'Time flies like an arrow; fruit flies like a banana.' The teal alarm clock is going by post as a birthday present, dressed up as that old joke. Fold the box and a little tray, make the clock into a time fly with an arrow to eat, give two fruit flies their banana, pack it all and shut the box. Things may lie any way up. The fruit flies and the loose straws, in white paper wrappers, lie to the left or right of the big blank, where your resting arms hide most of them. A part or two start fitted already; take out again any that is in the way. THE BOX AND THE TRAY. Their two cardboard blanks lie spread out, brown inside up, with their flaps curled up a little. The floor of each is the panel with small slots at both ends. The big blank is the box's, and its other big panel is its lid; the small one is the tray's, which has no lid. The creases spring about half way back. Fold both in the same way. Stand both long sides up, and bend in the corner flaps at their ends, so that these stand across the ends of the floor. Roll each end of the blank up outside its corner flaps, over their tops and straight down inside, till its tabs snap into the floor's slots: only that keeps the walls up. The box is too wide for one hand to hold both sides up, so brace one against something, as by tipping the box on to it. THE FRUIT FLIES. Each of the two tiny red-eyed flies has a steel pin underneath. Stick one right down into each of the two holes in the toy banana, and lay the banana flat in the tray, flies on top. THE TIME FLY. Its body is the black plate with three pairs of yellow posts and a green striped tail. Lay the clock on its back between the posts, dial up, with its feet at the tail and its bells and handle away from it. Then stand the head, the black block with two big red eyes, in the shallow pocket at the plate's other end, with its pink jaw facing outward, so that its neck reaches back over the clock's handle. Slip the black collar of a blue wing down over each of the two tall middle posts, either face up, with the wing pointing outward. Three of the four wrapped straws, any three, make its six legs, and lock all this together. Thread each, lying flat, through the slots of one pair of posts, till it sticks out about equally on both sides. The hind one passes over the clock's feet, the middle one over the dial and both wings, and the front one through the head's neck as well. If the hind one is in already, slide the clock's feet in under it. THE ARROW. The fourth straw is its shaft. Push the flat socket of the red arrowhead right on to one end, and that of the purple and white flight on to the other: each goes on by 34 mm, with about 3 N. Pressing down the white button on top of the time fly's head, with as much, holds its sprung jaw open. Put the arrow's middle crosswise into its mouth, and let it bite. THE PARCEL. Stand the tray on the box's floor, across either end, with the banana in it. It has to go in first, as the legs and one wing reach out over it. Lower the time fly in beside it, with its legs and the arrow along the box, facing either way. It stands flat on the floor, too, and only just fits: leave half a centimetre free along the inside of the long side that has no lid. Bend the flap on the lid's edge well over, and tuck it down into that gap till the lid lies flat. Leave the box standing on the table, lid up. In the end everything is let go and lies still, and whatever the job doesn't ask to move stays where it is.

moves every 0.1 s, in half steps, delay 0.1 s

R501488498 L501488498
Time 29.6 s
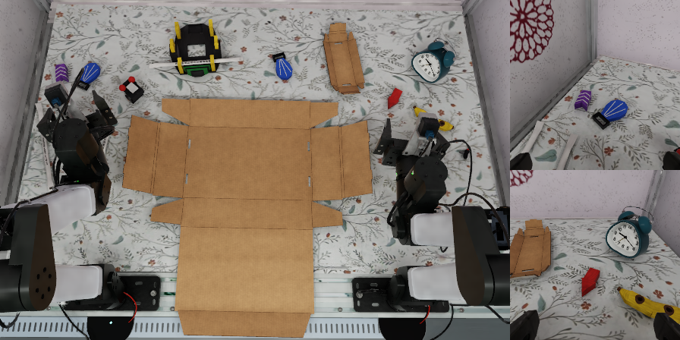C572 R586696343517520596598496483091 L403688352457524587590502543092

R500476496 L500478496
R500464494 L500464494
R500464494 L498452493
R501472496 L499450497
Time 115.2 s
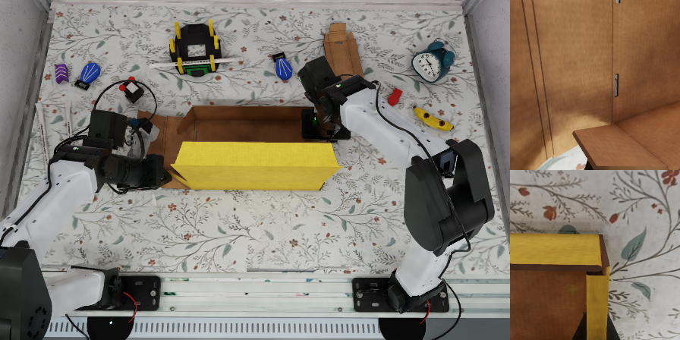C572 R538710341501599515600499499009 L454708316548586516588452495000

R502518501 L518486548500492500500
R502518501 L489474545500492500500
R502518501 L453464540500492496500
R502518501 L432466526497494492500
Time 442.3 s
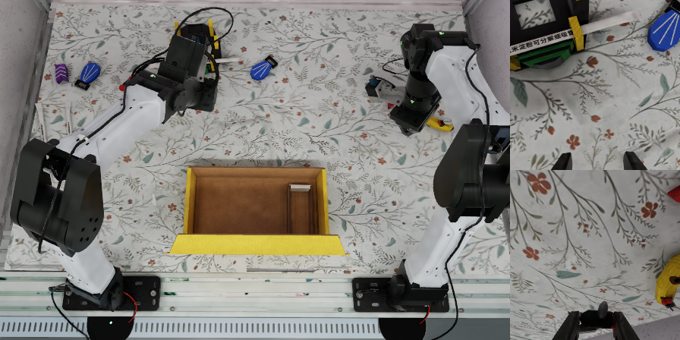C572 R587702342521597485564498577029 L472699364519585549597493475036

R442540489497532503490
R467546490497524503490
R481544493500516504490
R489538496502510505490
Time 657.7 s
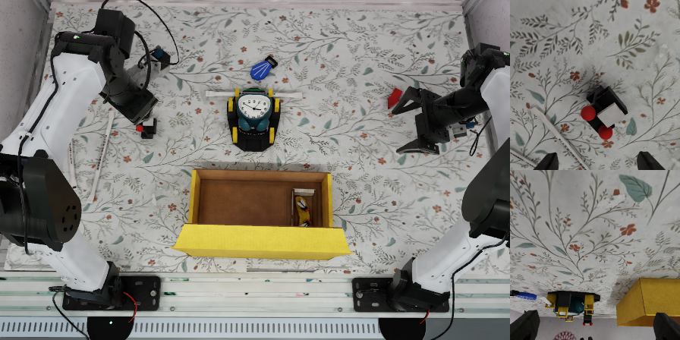C572 R578696338448586499500499400091 L438691349501599513576508435055

L509496499492562505500
L510496497492562505500
L510496497492562503500
L510498495490562503500
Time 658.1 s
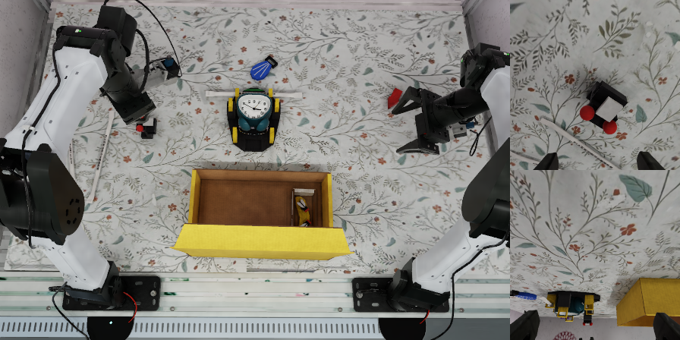C572 R578696338448586499500499400091 L438691348500600508552507415055

L512498496490562503500
L512502496491562501496
L512504492489564500500
L510512495491552501500
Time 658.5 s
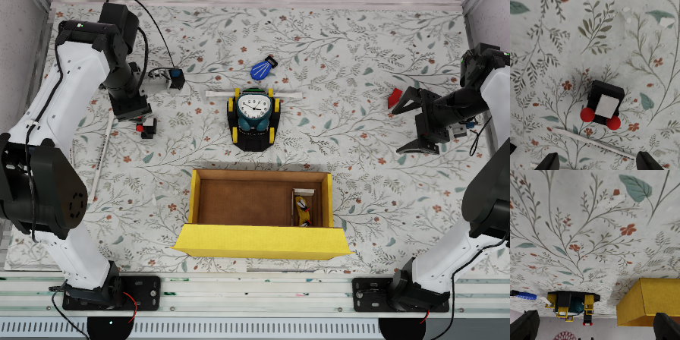C572 R578696338448586499500499400091 L438691348499600505526505404053

L511518498492540499500
L511520500494530498500
L510520502496524499500
L510520502496520499500
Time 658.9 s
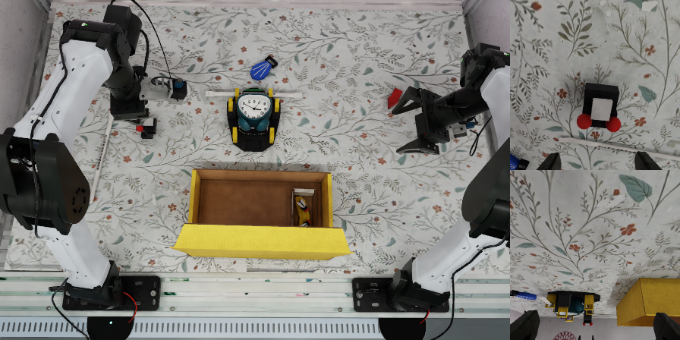C572 R578696338448586499500499400091 L438693348499600501508502400051

L510524502496518499500
L508528501496516499500
L508524501496512499500
L508518501499510497500
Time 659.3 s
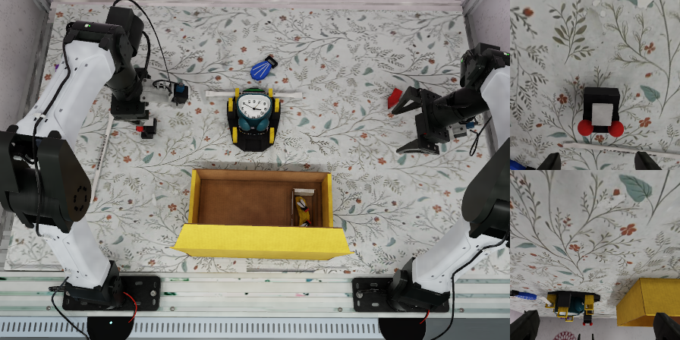C572 R578696338448586499500499400091 L439695348499600501501501400051

L507514498499506497500
L507512498
L507508498
L508506501
